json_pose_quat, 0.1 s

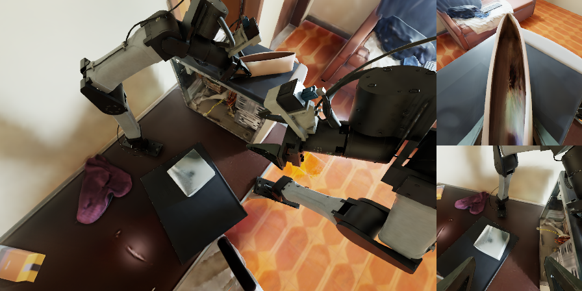R 39 -144 467, 5 87 -48, 100 -6 -1, 79. L 270 -63 384, 37 -74 -56, -89 -46 2, 44. Camera -116 -115 767, 30 12 -95, 33 -94 -2
{"right": {"position": [0.039, -0.144, 0.467], "rotation": [0.351, -0.628, -0.589, -0.367], "gripper": 0.079}, "left": {"position": [0.270, -0.063, 0.384], "rotation": [0.250, 0.756, -0.457, 0.396], "gripper": 0.044}}

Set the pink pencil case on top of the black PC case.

{"right": {"position": [0.040, -0.144, 0.467], "gripper": 0.080}, "left": {"position": [0.276, -0.055, 0.390], "rotation": [0.245, 0.759, -0.448, 0.404], "gripper": 0.000}}
